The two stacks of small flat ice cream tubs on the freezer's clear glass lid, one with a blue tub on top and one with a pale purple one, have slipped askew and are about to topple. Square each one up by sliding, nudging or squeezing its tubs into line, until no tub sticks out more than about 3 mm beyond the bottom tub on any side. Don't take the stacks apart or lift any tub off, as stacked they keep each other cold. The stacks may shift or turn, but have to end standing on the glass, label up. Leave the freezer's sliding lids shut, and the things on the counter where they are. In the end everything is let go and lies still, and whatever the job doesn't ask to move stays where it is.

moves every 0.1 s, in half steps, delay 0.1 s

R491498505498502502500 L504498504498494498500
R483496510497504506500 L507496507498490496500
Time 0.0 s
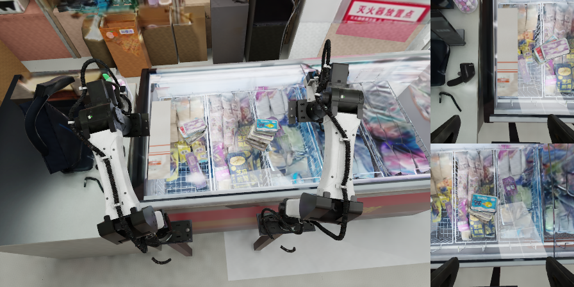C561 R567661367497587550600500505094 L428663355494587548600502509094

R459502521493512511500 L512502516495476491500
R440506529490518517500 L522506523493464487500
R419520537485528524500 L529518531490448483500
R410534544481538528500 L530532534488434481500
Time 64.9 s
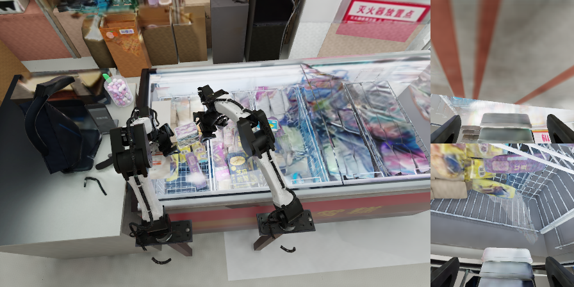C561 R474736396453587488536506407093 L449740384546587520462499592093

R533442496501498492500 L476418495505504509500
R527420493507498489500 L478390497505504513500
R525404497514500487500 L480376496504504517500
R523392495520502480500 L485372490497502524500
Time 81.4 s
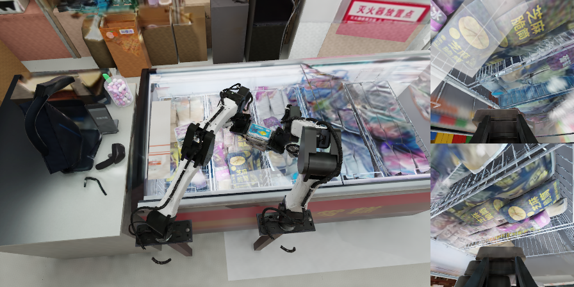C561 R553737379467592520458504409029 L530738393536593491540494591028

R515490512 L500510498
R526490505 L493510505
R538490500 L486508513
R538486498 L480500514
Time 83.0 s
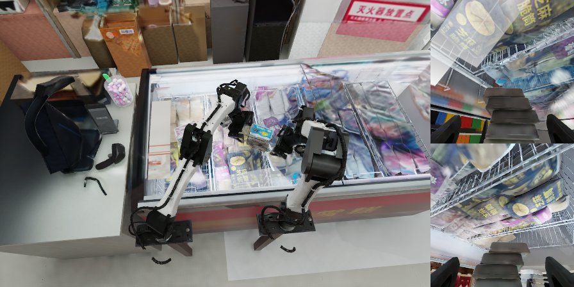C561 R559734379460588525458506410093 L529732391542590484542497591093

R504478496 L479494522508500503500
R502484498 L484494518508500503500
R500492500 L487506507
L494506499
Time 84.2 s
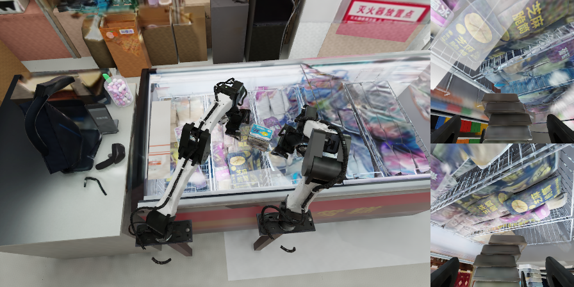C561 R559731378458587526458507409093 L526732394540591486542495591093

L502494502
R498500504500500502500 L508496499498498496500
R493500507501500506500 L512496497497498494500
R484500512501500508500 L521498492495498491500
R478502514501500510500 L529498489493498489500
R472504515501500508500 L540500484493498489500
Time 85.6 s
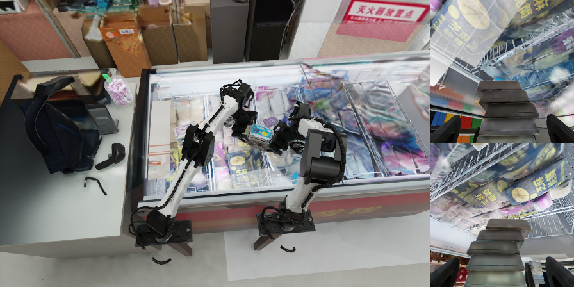C561 R552729382454585526459506409093 L533732390542589485543495590093

R486518498494500503500 L515494494494496495500
R486518498496500504500 L515494494494496495500
R486518500 L511500489492496497500
R488518501 L513500489492498497500
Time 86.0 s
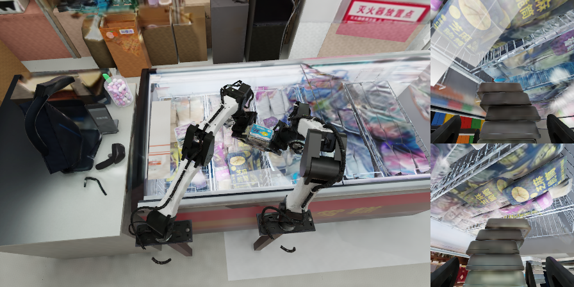C561 R552729382454585526458505409093 L533732390543589485542495591093

R488516501 L511500491492498497500
R488518501 L509504491494498497500
R488518501 L499524488490500501500
R488516499 L493532487489500505500
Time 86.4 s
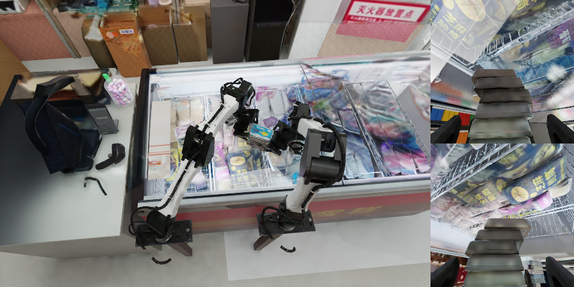C561 R552729382454585526458505410093 L536727391546588487541492591093

R492512499 L496522496
R496506498 L496520498
R498506496 L498516500
R499506494 L498506502
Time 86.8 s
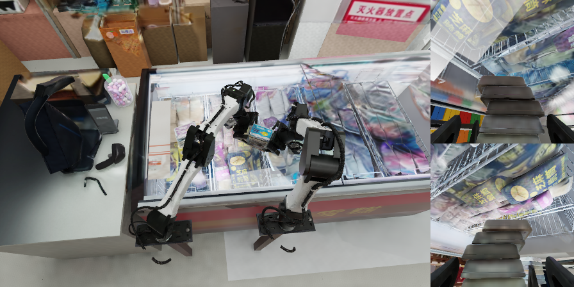C561 R551730382453585525458504409093 L535731389544588483541497591093

R499506494
R498504496 L500496502
hold
hold
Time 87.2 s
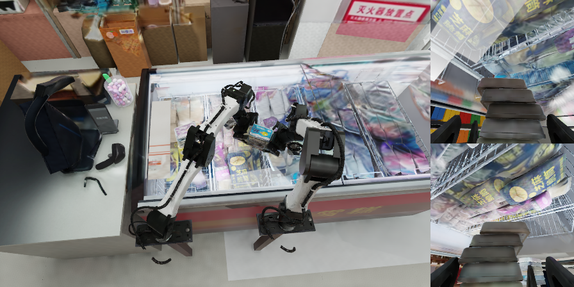C561 R550731382453585525458503409093 L535731389544588482541497591093

hold
hold
R502500500498500500486 L498500502502500500487
R502500500498500500486 L498498502502500500487
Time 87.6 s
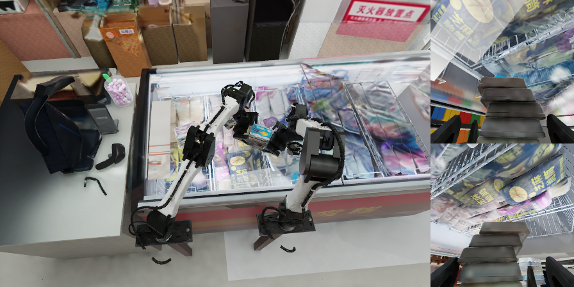C561 R550731382453585525458503409091 L535731389544588482541497591090

R502500500500500500484 L498498502502500500484
R502498500500500500491 L498498502502500500491
R502498500500500500489 L498498502502500500488
R500498500500500500493 L498498502502500500493
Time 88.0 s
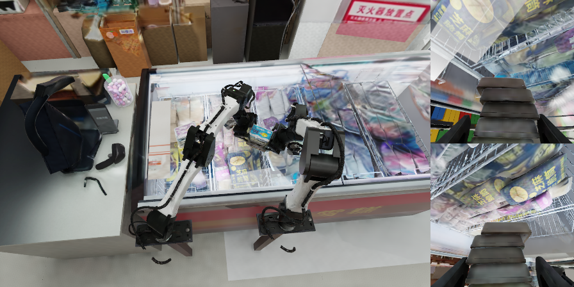C561 R550731382453585525458503409072 L535731389544588482541498591072

R500498498500500500491 L498496502502500500491
R500498498500500500494 L500492504502500500494
R500498500500500500493 L500490504504500500492
L500490504504500500495
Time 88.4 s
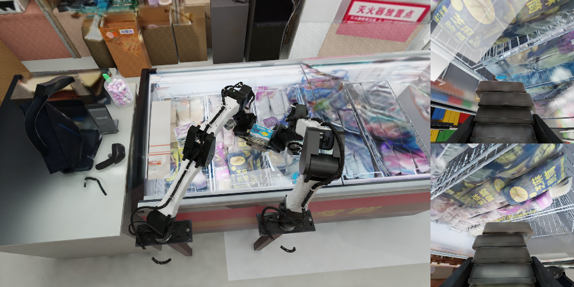C561 R550731382453585525458503409061 L535732388544588482541498591060

L500490504
L500490504
R502498498500500498506 L500490504502500500506
L500490504
R500498498498500498508 L500490504502500498508
R504500498 L504494504
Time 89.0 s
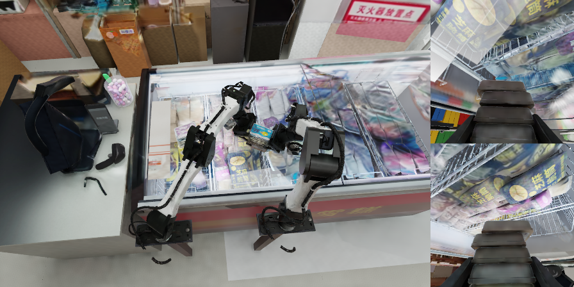C561 R550731382452584525458503409060 L534732388542589482541499591060

R506500499498500496514 L506496503500500496514
R506500499 L506494503
R504500500500500498515 L506496503500500496515
R502498502500500498507 L502500500500500498507
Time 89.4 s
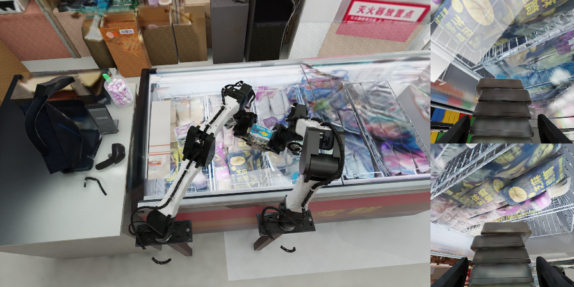C561 R550731381453585524458503409075 L535731389543589483541497591075

R500496504502500500517 L502504496498500498517
R500496504502500500514 L500506498498500500514
R504496502502500500508 L496502500500500500507
R508498501504500500500 L494498503
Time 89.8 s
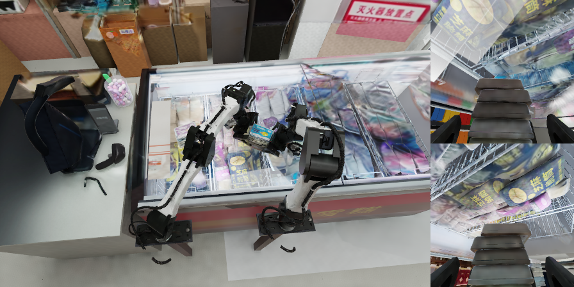C561 R550731381454585524458503409093 L535731389544588483541497591093

R516498498506500499500 L487500509502500498500
R521500494506498499500 L482496514504502496500
R525500493508500499500 L478494518507502495500
R523502491508500499500 L477486522509500495500
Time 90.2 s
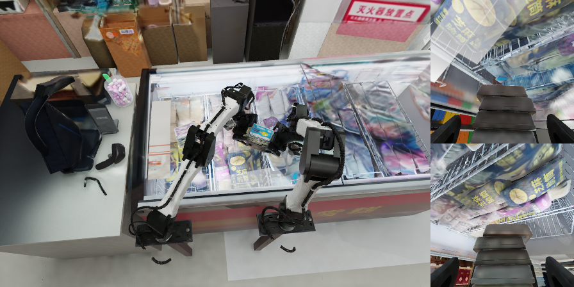C561 R552731381454585525458504409093 L534734389543588482541499591093

R515506492506498499500 L484486518511500495500
R509510495 L494486517511502495500
R506516499506498501500 L499494512511502495500
R506526499 L499502512511502495500
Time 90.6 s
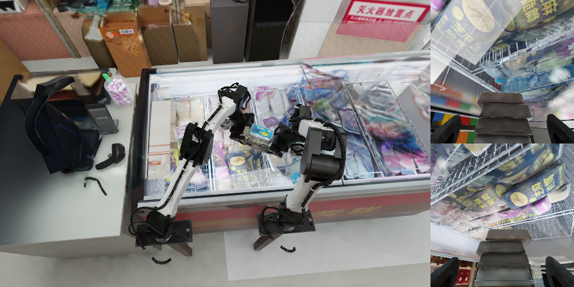C561 R554732381454585525459505409093 L531735390544588483541497591093

R506534499 L497508510508502497500
R506540503 L498508514511502495500
R506540503 L500504516511502495500
R506536505 L499504512508502497500
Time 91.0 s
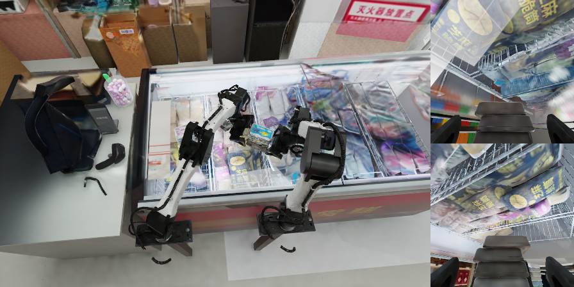C561 R554735380454585525459505409093 L532738390545588484541496591093

R502528504 L501498512506502497500
R500524504 L499500508
R496522502 L502502502
R492522501 L504506498502500500500
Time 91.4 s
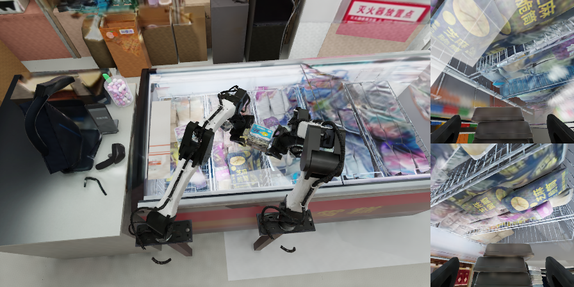C561 R554737381455585526459506409093 L532739391546588485541494591093

R490520501 L505506494
R490520499 L505504494500500502500
R490520499
R492520497
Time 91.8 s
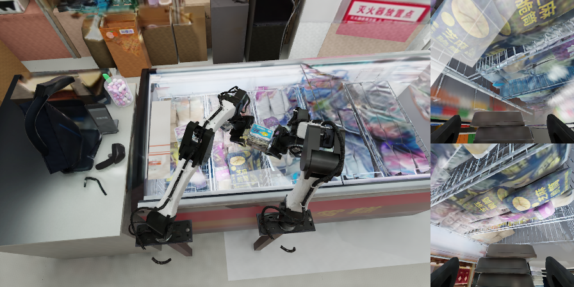C561 R554737381455585527459507409093 L532740391546588485541494591093

R494520497
R494518495
R494518495
R494516497
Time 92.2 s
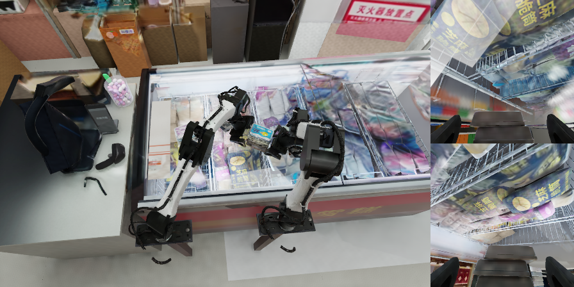C561 R553738381455585527459507409093 L532740391546588485541494591093

R496508502
R498502504
hold
hold
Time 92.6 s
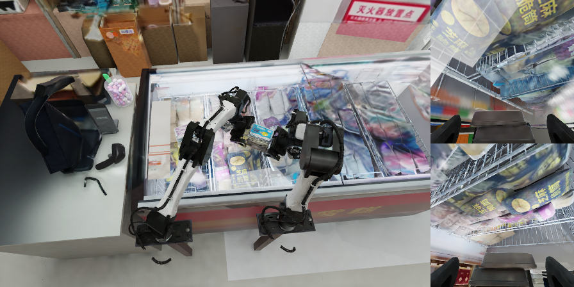C561 R553740381455585527458507409093 L533740391546588485541494591093

hold
hold
hold
hold
R498500498500500500484 L498498500500500500485
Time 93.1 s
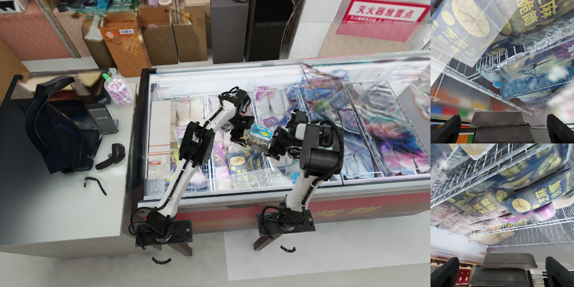C561 R553740381455585527458507409093 L532740391545588485541494591093

R498500496500500500484 L498498500500500500485
R498500498500500500485 L498498500500500500485
R498498502500500500494 L498498500500500500493
R500496504502500500493 L498498500500500500493
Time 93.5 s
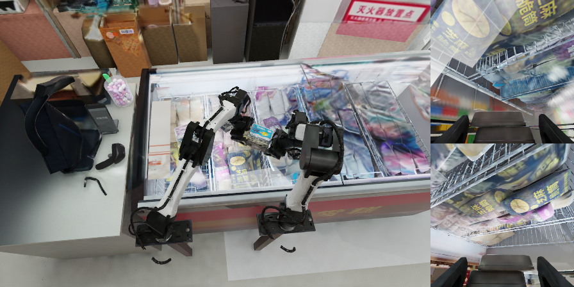C561 R553740380454585526458506409074 L532740391545588486541494591074

R500496504
R500496502502500500495 L498498500500500500494
R500496502
R500496502500500500495 L500498502500500500495
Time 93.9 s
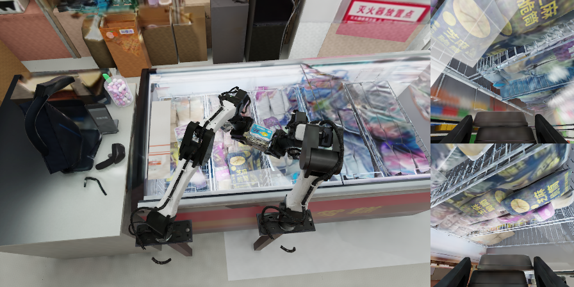C561 R553740381454585527458506409067 L532740390545588485541494591066

hold
R500496502500500500494 L500498502500500500494
R502496504
R502496504502500500492 L502498502502500498492
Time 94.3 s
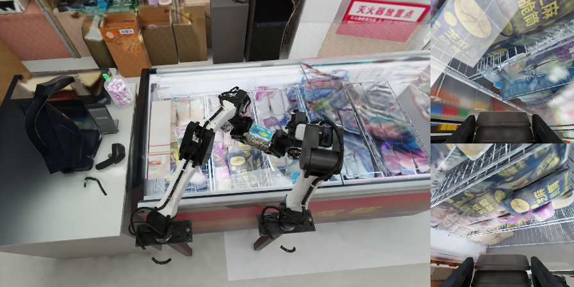C561 R552740381454585527458506409061 L532740390545588485541495591061

R502496504502500500494 L502498502502500498494
R502496504502500498494 L502498502502500498494
R502496504502500498494 L502498502502500498494
R502496504502500498505 L502498502502500498504
R502496504
R502496504
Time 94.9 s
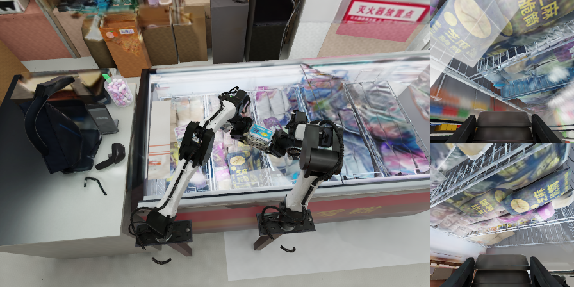C561 R552740381454585527458506409060 L532740390545588485541495591060

R502498502
R502498502500500500514 L500498502500500500514
hold
hold
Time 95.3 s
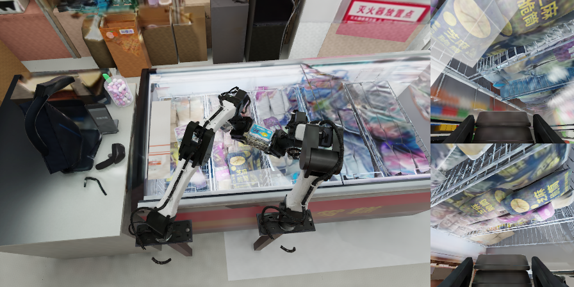C561 R552740381454585527459506409068 L532740390545588486541494591068

R502498502500500500493 L500500500500502500493
R500500500500500500493 L500500500500502500493
L500500500500500500495
hold
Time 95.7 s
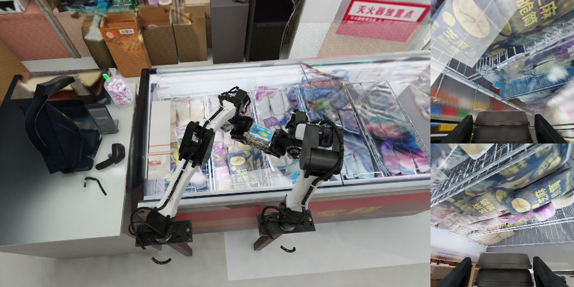C561 R553740381454585527459507409067 L532740391545588486541494591066

hold
R500500498500500500528 L500500500500500500528
R502498498500502500528 L500498500500500500528
R507496495500502498515 L496496502500500500515
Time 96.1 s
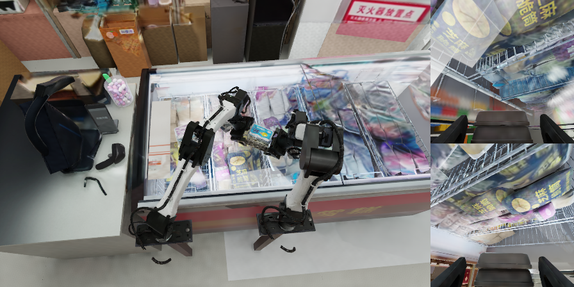C561 R553740381454585527459507409086 L532740391545588486541494591086

R511492493 L489494505
R519488488 L481488506
R526488483 L475482507500502502500
R531484475494500497500 L469474508
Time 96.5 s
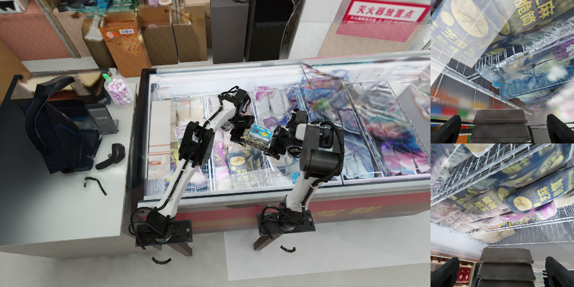C561 R553738382455584529458509410093 L532740391545588486541493591093

R531480471492498497500 L465470508
R525464473493498495500 L466460500501500506500
R523450472493498493500 L467452492503500508500
R520430470489498491500 L473428489511500509500
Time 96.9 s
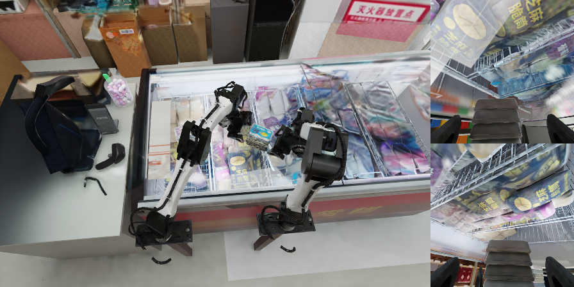C561 R557733380456585529458509410093 L529734394546588489541491591093

R520420468485500486500 L475416487515500510500
R516404464480500478500 L478406483524498517500
R513396457475502471500 L480404482532496522500
R509406453471502469500 L482420478531494526500
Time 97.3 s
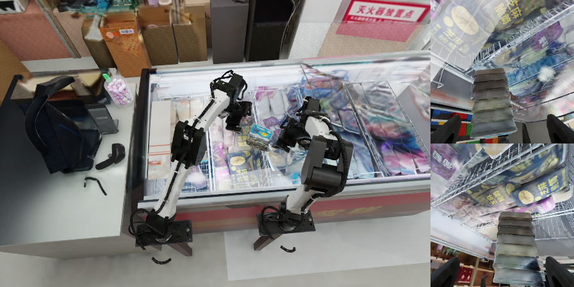C561 R559718381462587531458513410093 L527716394545589501540479589093

R506422450467504470500 L490432479531492526500
R508466447468506478500 L491472489518490520500
R512496451471506487500 L486510498506490517500
R511514455477506491500 L485534504498490514500
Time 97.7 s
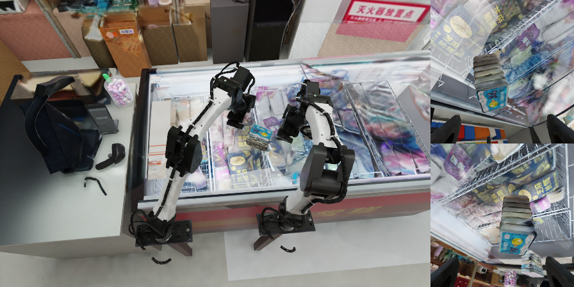C561 R559703380472592526460514409093 L527701391539591516542467585093

R510514467483504494500 L488538503495492511500
R509510477487502494500 L488538501495494509500
R506510479489502495500 L490536499493494507500
R506508485490502497500 L492534499493496507500
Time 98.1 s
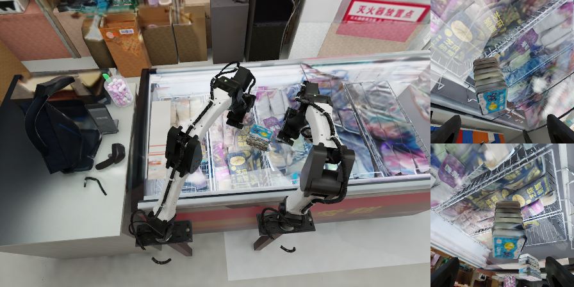C561 R559704377474594521459509409093 L526702391536592517541468585093

R503506490494502497500 L498522504
R503504494 L500518504
L500516502
L502516502
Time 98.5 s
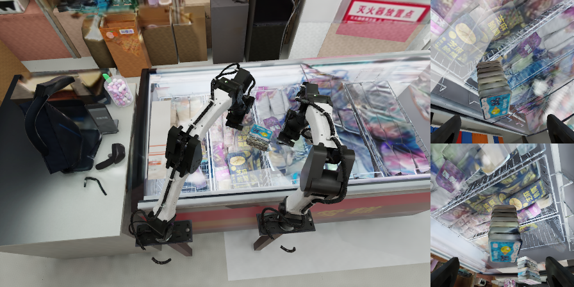C561 R560705375476595519458507409093 L525703391534593517540469586093

L502516502
L502512502
hold
L502496500
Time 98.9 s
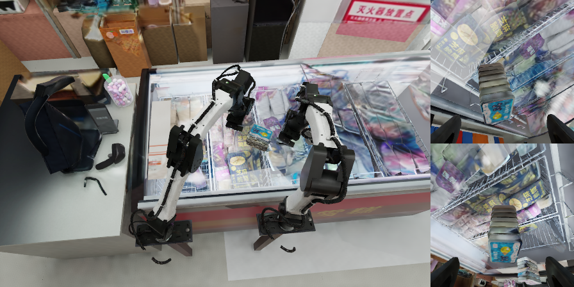C561 R560705375476595518458507409093 L525706391533593515540472587093

L502492500
L502492500
L502492500
L502492500
L502492500
L500494500
L500494500
L500496500
L500496500
L500496500
L500496500
L502496500
L502496500
L500496498
hold
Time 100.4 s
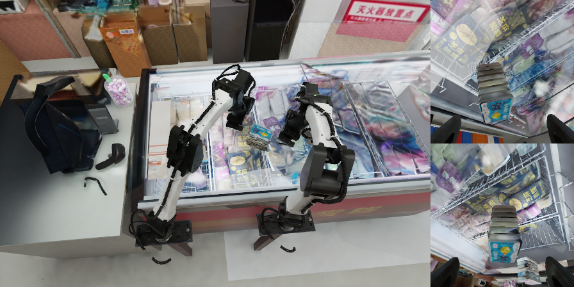C561 R560705375476595518458507409093 L525705391533593516540471587093

hold
hold
hold
hold
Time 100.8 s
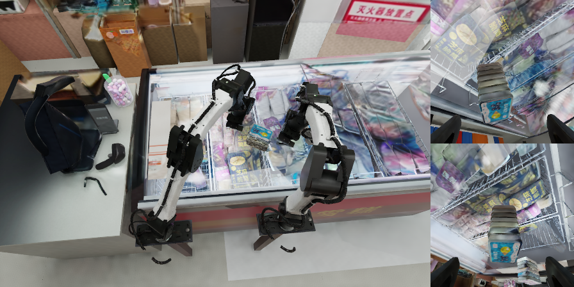C561 R560705375476595518458507409093 L525705391533593516540471587093

done
